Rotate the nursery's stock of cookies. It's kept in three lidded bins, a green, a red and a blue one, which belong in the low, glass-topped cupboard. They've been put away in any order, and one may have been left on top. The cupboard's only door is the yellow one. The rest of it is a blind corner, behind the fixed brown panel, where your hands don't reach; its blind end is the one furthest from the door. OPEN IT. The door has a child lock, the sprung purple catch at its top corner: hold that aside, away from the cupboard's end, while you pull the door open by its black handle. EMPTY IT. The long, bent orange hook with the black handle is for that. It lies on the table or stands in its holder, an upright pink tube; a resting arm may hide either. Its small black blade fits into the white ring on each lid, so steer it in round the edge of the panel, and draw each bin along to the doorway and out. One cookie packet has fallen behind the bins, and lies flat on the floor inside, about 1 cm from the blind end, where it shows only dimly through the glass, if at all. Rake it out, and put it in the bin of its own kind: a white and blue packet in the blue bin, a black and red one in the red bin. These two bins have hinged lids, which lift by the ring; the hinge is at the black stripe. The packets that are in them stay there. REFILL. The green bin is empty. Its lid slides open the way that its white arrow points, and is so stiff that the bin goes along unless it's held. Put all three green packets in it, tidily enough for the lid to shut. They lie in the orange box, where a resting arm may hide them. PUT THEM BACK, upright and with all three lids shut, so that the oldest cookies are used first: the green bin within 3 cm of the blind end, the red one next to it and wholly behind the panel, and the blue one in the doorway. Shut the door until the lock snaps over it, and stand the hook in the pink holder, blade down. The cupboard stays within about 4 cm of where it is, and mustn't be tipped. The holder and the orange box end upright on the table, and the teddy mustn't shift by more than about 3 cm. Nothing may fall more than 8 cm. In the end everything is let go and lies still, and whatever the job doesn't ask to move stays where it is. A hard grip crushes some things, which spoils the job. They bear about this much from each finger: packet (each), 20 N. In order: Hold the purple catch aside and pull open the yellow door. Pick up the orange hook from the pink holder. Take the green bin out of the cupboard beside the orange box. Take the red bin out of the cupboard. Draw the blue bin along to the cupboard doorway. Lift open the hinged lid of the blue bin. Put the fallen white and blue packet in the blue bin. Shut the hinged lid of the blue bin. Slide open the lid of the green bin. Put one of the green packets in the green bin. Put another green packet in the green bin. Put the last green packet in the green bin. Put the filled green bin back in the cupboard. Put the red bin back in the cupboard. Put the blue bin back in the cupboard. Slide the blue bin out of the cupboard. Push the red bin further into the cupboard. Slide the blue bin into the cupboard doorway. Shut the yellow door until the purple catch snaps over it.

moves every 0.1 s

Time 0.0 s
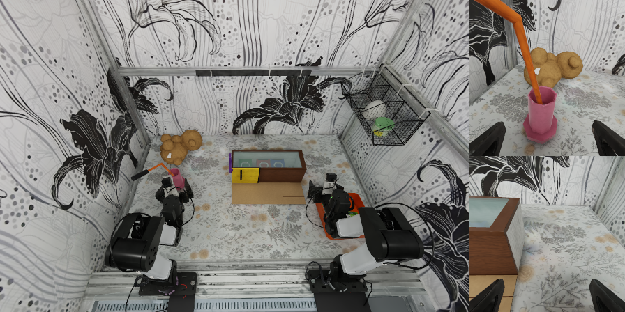C550 R594703381505528596600497495089 L434695376480515597597492522089

R498507497495503500477 L506505498496504501491
R495515494489506500477 L511510496491508503491
R481513492486507500460 L519505492489514504473
R470506493485508499464 L526499490489519505477
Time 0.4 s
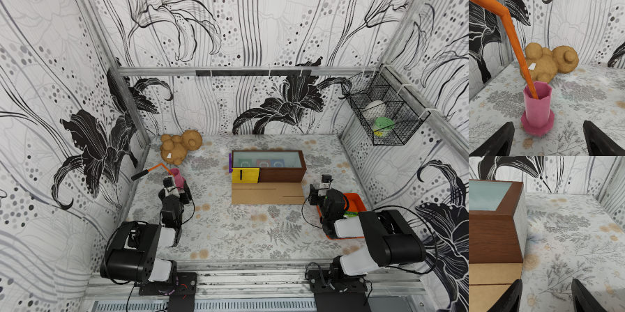C550 R589706379507537593600495495044 L436695374486519597599494516065

R475500496488507499478 L524499491490518505488
R477498498489508500500 L523500494491518505490
R477501497488507500500 L523497497491518505490
R468497498489505501500 L524488498494519504495
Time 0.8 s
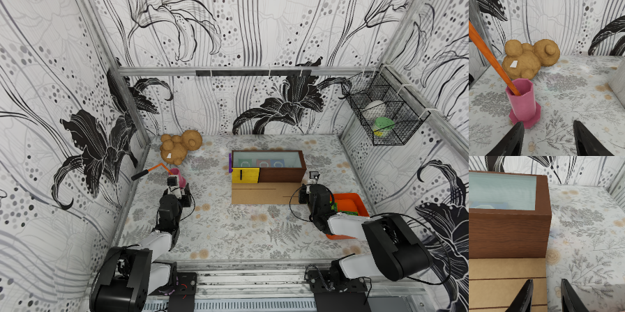C550 R577705379508546589600494494031 L443693372501526597600498500050

R478495498492505501500 L519487499497515503500
R479493499493505501500 L518487500497515503500
R476494499492504501500 L519488501496515504500
R464490501492502502500 L521479503498517504500
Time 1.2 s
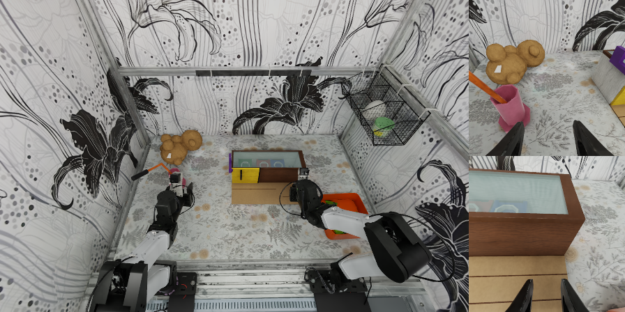C550 R567703379507551586600495495031 L447689372513529595599500486050

R474493501493502502500 L517479503500514503500
R476498499491503501500 L517482504500514503500
R474500497489503500500 L518484505499515504500
R462496498489501501500 L520479508499517504500
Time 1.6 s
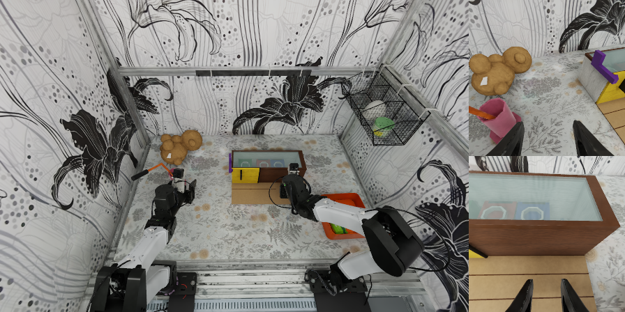C550 R556700380504558582600497497031 L452684373524530592596502474050

R474496498492501501500 L515482507500514503500
R477497496492502500500 L516486508499515503500
R475499496490503499500 L517489509498516503500
R463496497490501500500 L519485513498518504500
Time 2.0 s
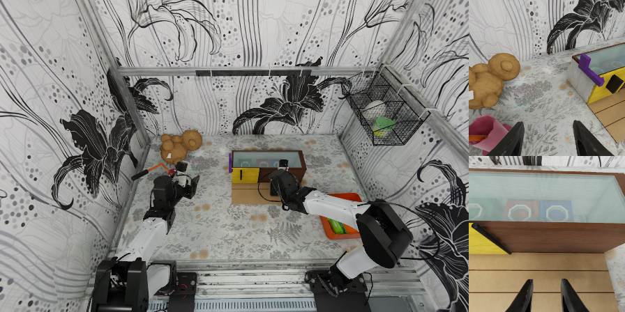C550 R547699380502563578600498498031 L455681376534533588593503463050

R460493499490501500500 L519482515499518504500
R463495498490502500500 L519484515498519504500
R463497499490502499500 L519488515498519504500
R476500497492502498500 L515492509498515503500
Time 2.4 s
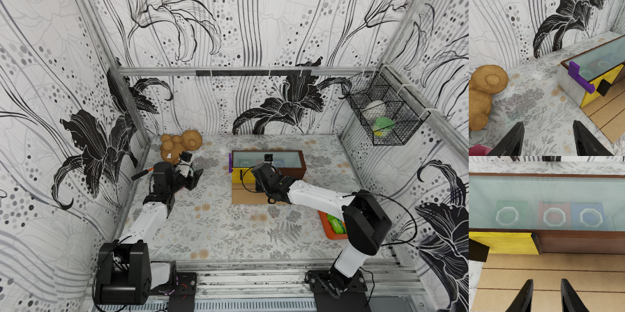C550 R530695382499569572600501501031 L460677383547537580585506448050

R476501498492502498500 L515493508498515503500
R473501500492502498500 L515493510498515503500
R463498504493501499500 L515491515498517503500
R470500501494501499500 L512493511499514502500
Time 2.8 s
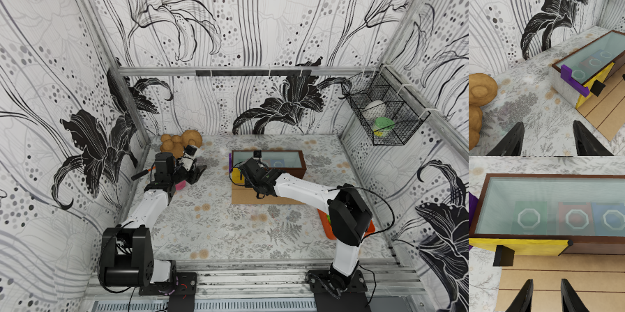C550 R519694384499572569600502500031 L464675387556540573577506437050

R472502500492501498500 L513496510498515502500
R470504501491502498500 L514497510498516502500
R462503504491502498500 L516496514497517502500
R473506499492501498500 L512497508498514501500
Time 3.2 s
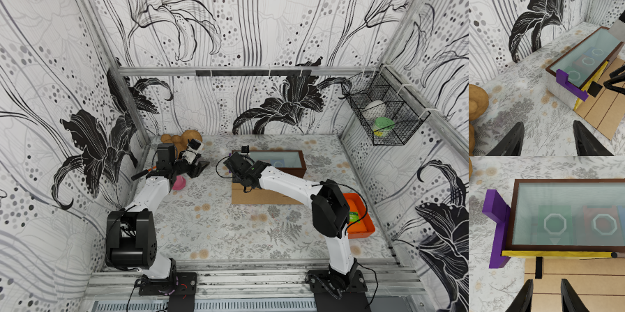C550 R506693387498575566600503500031 L467675392563544564569506428050

R490507494493501496500 L515499508497517502500
R504507491494501496500 L519502510496521502500
R505504494496501497500 L523504515496525502500
R502502496497501498500 L526510511494527502500
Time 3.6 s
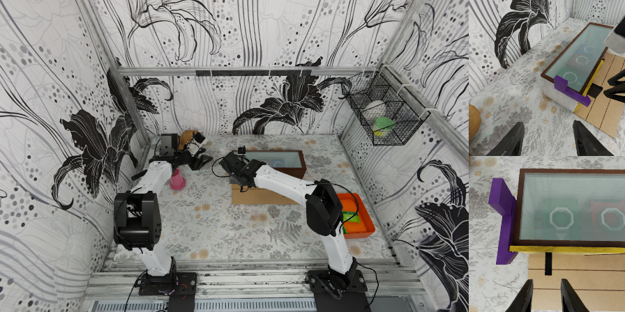C550 R505695386499578562600501500031 L471676399571548551556506417050

R502501498 L528515503493528502500
R501501499 L530516499493529501500
R500503499 L532517496493529500500
R500503499 L529516494493526499500
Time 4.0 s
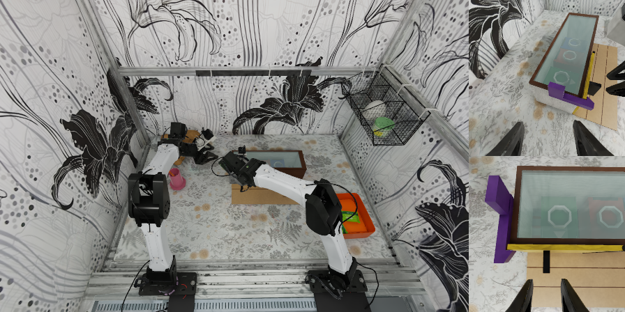C550 R506695385501579561600500499031 L478681405579553531533504406050

L523513491493521499500
L519510490494517498500
R499498500 L516505492496513497500
L515504495496511497500
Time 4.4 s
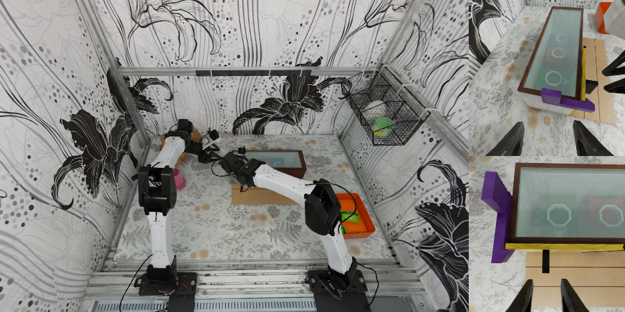C550 R506696385501580561600499499031 L483684406581555518520503402050

L514503496496509497500
L513503497497508497500
L512503496496508496500
L512503497496508496500
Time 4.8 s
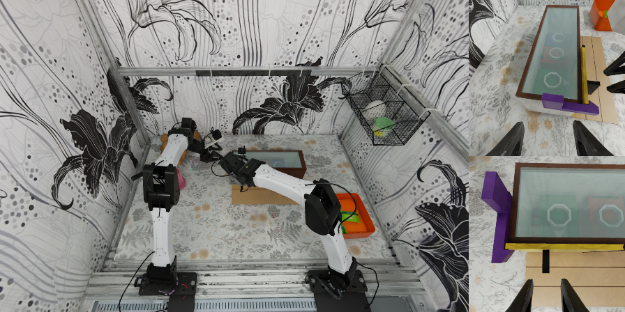C550 R506696385501580561600499499031 L485686408582556513514503401050

L512503497496507496500
L510502493496506496500
L508501491496504496500
L507498492496504496500
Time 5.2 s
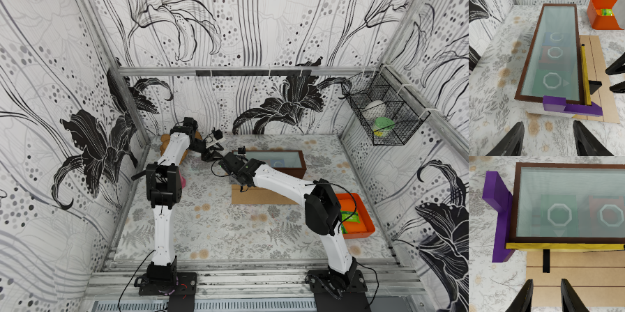C550 R506695385501580561600499499031 L486687409582556511511503401050

L507498494497503496500
L507498494497503496500
L507499494497503496500
L506500495497502496500
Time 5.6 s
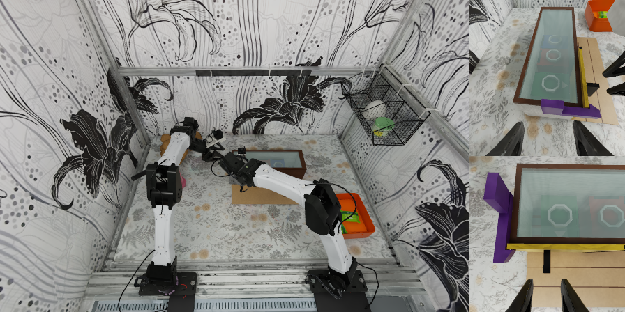C550 R506695385501579561600500499031 L487686408583555509509502400050

L504500496497501497500
L502499498
hold
hold
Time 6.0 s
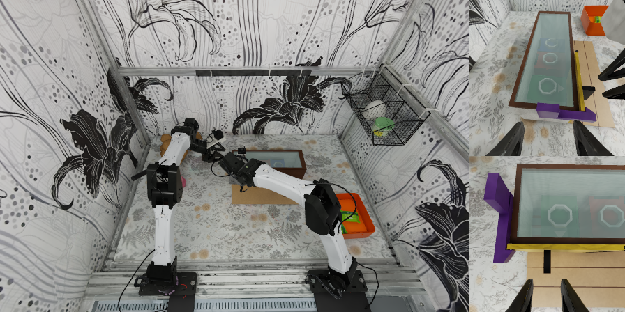C550 R506695385501579561600500499031 L488686407585553507508500400050

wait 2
R500501502 L501502503501500501500
R499502503 L503503504
R499505506501500500500 L509507505
R499509509 L514511504501499500500
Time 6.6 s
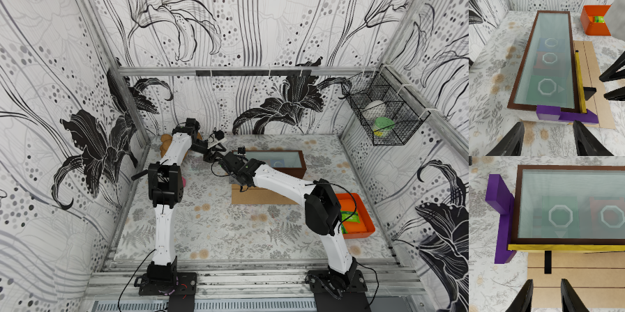C550 R505695386500579561600501499031 L489687407585553506508500400050

R499514512 L517513503
R501519514 L516516502500499501500
R501520511 L510507503
R504523512 L505503504503499501500
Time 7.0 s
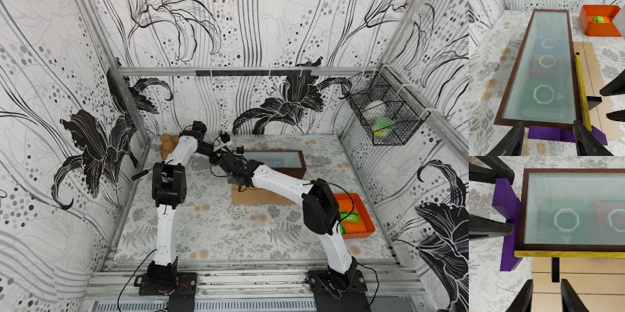C550 R503697387499578563600502500031 L495691407585552505506499400050

R505521512 L501505503
R506521513 L500506502
R505520510498500498500 L500504502
R505518507497500498500 L500502502
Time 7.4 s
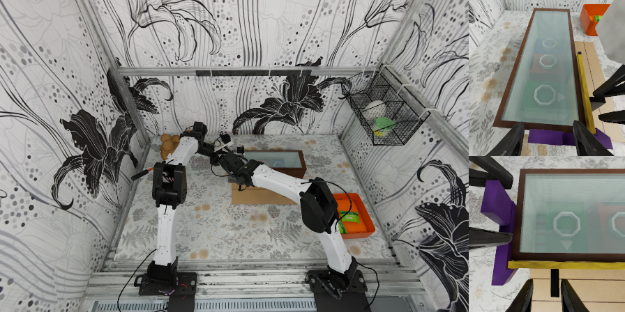C550 R504699390499578563600502499031 L496692407585552505506499400050

R504516505497500498500 L499501501
R504514504498500498495 L498501501500498502495
R504514504498500498495 L498501501500498502495
R505513504498500498492 L498500501501499502492
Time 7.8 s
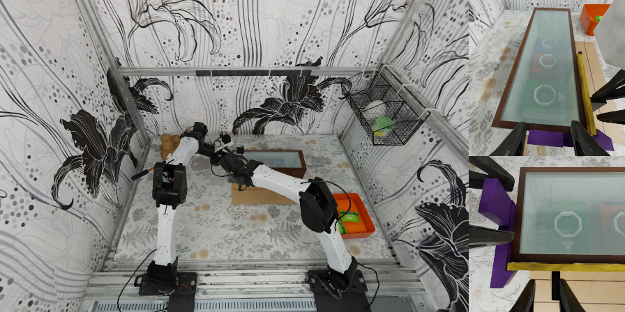C550 R504700390499578563600502499025 L496693407585552505507498400044

R505513503498500498492 L498499501501499502492
R504509502498500498492 L498498501501499502492
R501504500499500499492 L499498501501499501492
R499500500500499500492 L499497500501500501492
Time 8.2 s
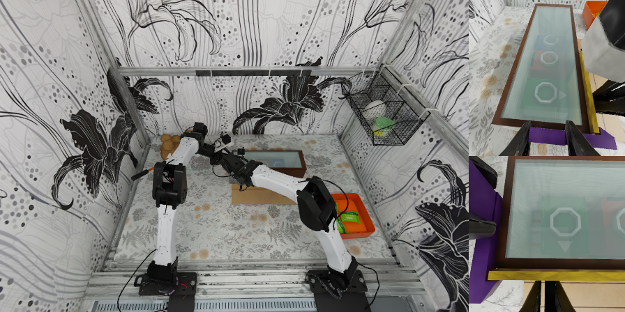C550 R505703391500579561600500499013 L495694408584553506508499400033

R499497500500500500494 L500496500501500500492
R499497500500500500495 L500495499501500500492
R498497499501500501495 L500494499501500500492
R497497500501500501495 L500495499500500500495
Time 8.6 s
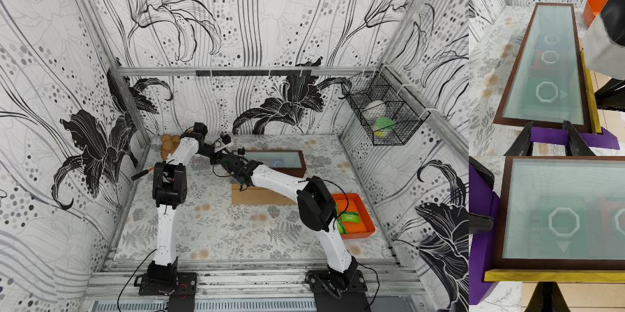C550 R506703391501579561600499499008 L495694408584554506508499400029

R498497500501500501495 L500495498500500500495
R498497501501500501495 L500495499500500500506
R499497501501500501506 L498495499
R499497501 L497495499
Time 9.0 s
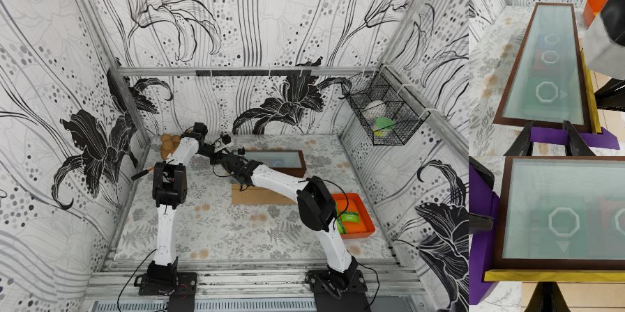C550 R506703391501579561600499499008 L495694408584554506508499400029

R499497501 L494495499
R499497501 L491495499
R499497501 L490495499
R499497501 L490495499
R499497501 L491495498
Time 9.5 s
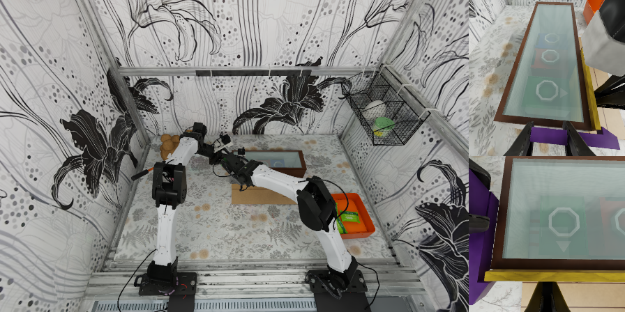C550 R506703391501579561600499499008 L494694408584554506508500400029

R499497501 L493495498
R499497501 L494495498
R499497501 L494495498
R499497501 L494495498
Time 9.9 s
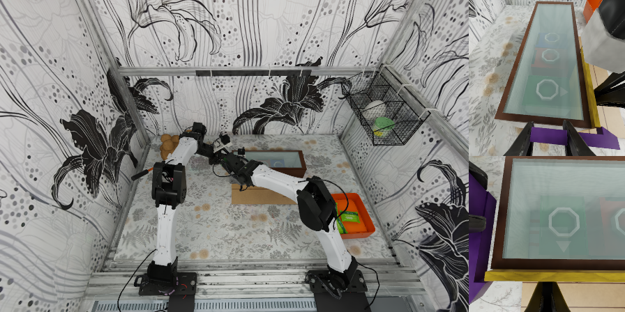C550 R506703391501579561600500499008 L494694408584554507508500400029

R499497501 L495495498
R499497501 L498495498
R499497501 L500495498
R499498501 L501495499
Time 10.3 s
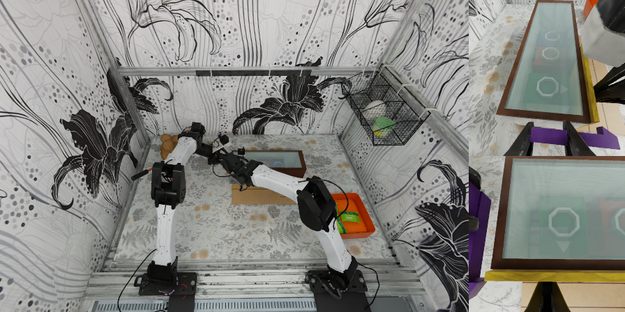C550 R505703391501579561600500499008 L493694408584554507508500400029

R499498501 L501495499
R499498501 L501495499
R500498501 L501495499
R500498501 L502496500
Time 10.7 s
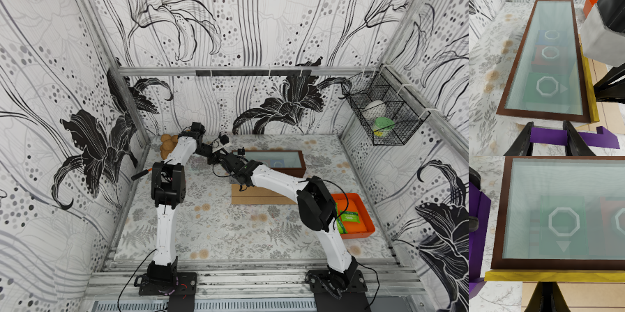C550 R505703391501580561600500499008 L492694408583555507508500400029

R500498501 L502496500
R499498501 L502496500
R500498501 L502496500
R500498501 L502496500
R497497501501496501508 L502496500500501498508
R494496500502492501500 L502496500
R493495496502486501500 L502496500
R493495492502480501500 L502496501501501497500
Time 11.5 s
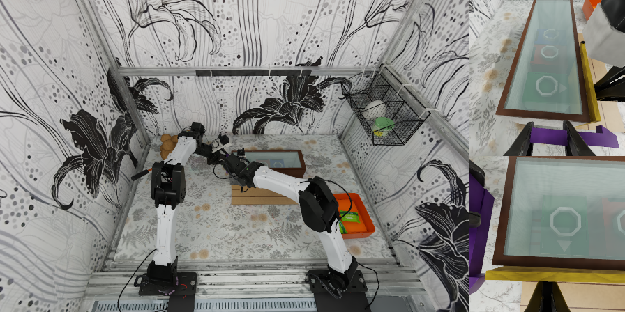C550 R505703389497579561600500505008 L492694407583556506508499400029

R494495489502476501500 L503496502501500497500
R496495487502473501500 L503496502501500497500
R497495487501473500500 L503496502501500497500
R498496486501473500500 L503496502501500497500
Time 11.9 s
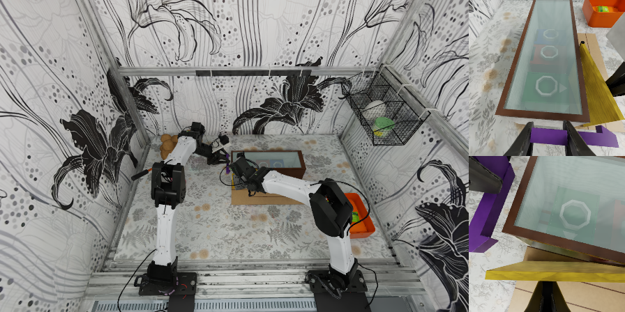C550 R507703385484579559596500526008 L492694407582556506508499400029

R499496486501473500500 L502497502501500497500
R501497485501472500500 L502497501501500497500
R502497485501472500500 L502497501501500497500
R503497485500471499500 L502497501
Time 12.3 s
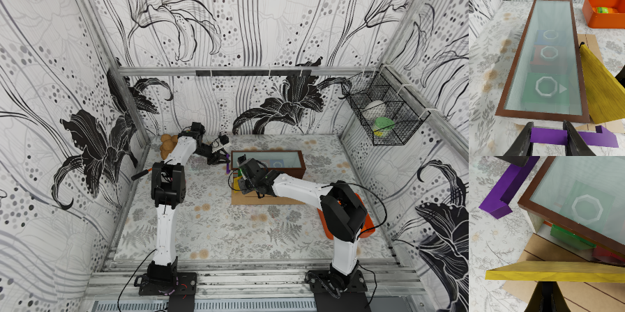C550 R509703381471579554588500547008 L492694407583555506508499400029

R504498485500472499500 L503497501
R505498485500471499500 L504498501
R506499484501471499500 L507498500
R508500484501471499500 L510498500
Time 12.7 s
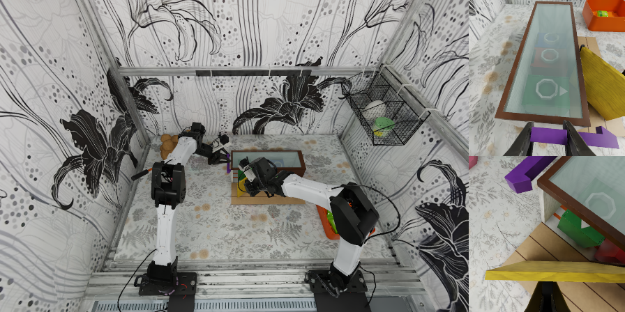C550 R512703377459579546575500566008 L493694407584554506508499400029

R509500484501471499500 L510498499
R510500484500471499500 L509498499
R511500485500471499500 L506498499501500501521
R512501485500471499500 L505498499501501501521
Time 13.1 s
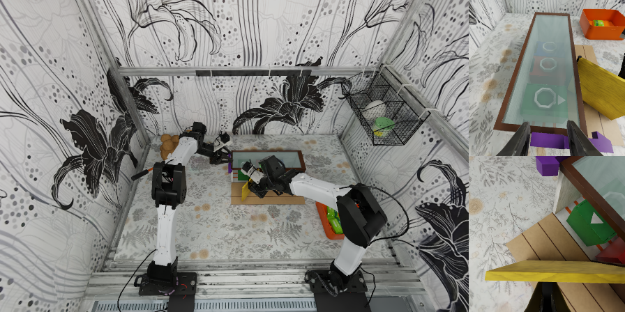C550 R516703374450580535558500582008 L496689407588547505506498400043

R513501486500471499500 L501506501502500505512
R514501486500472500500 L497524504500498511500
R515501486500472500500 L494537504498496514500
R515501486499472500500 L492539506498496515500
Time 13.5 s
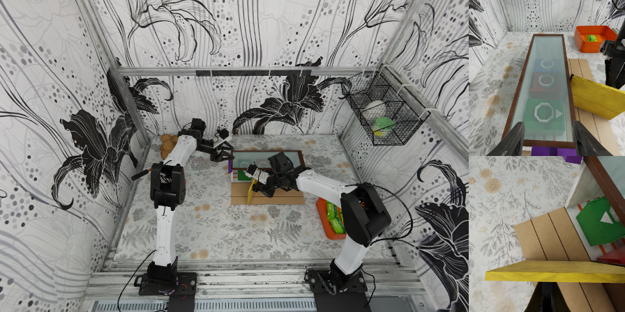C550 R521703372443579523537500593008 L497683406591542504504501400049

R516501487499472499500 L488536505498496515500
R515501487498472499500 L485531505498496515500
R515501488496472499500 L475520505499495514500
R516501488496472500500 L466510504500495514500
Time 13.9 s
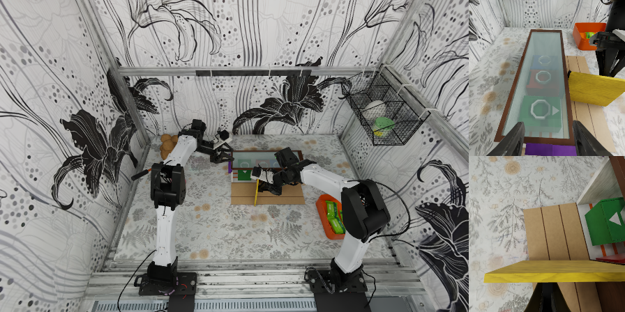C550 R527703372441580510515498599008 L496684405590544503504498400049

R516500488496472500500 L459506500505493519509
R516500488495473501500 L454505494509490524509
R516500489495473501500 L454504486512488528510
R516500489494473501500 L455496484516487531505
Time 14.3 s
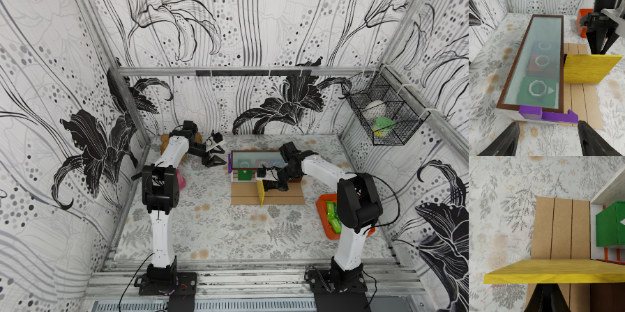C550 R532703373442581496491498600008 L487683399584554509510501401061

R516499490494474502500 L454493490520487532500
R516498490494475502500 L451497494520485533500
R514498493494477503500 L449503496519484533500
R513498495493478503500 L447505496518483533500
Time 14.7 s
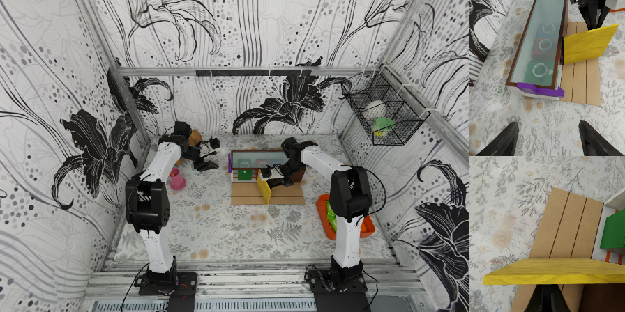C550 R537704374445582483468498595008 L478678392570567526517519403062

R509498497494484503500 L446502497518483533500
R505498500495490503500 L444499497518483533500
R502498498495496504500 L443497496519482533500
R500498497494498504500 L442496495518482533500
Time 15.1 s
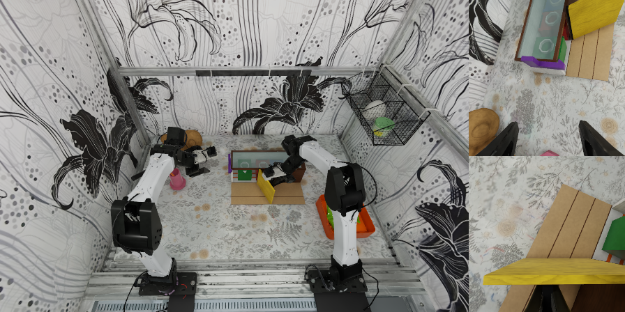C550 R539704376448582478458498591008 L469676385552574542521537409062

R499498497494500504525 L442495494518481533500
R499498497494500504525 L442493495518481533500
R499499493492500503514 L441493494518480533500
R500503486489500502500 L441491494518480533500
